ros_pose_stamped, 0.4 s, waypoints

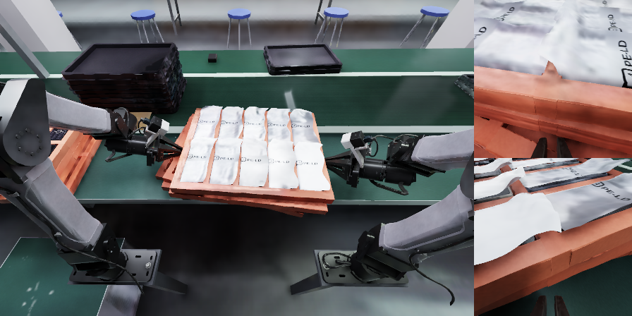R 265 -269 88, 46 82 -35, 87 -49 -1, 8. L 310 183 90, 10 -93 -35, -99 -11 1, 9. Camera -84 -8 561, 61 1 -79, 1 -100 -1
right_pose: {position: {x: 0.2651, y: -0.2688, z: 0.0883}, orientation: {x: -0.711, y: -0.413, z: -0.489, w: 0.290}}
right_gripper: {position: 0.0082}
left_pose: {position: {x: 0.3101, y: 0.1833, z: 0.0895}, orientation: {x: 0.614, y: -0.545, z: 0.423, w: 0.383}}
left_gripper: {position: 0.0094}

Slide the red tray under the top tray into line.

right_pose: {position: {x: 0.2577, y: -0.2494, z: 0.0911}, orientation: {x: -0.697, y: -0.423, z: -0.481, w: 0.321}}
right_gripper: {position: 0.0090}
left_pose: {position: {x: 0.3078, y: 0.1683, z: 0.0979}, orientation: {x: 0.600, y: -0.551, z: 0.414, w: 0.406}}
left_gripper: {position: 0.0088}
